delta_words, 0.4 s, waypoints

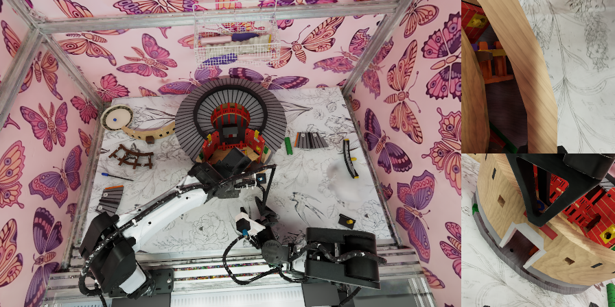R 56 763 183, -37 14 92, 72 -58 38, 61. L 1 737 259, 23 91 34, 7 33 -94, 16. Camera 869, -1 90 44, 100 1 0

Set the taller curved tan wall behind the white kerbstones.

R right 0 tipaway 0 open 1 L right 2 up 3 away 14 tipaway 2 ccw 1 close 16
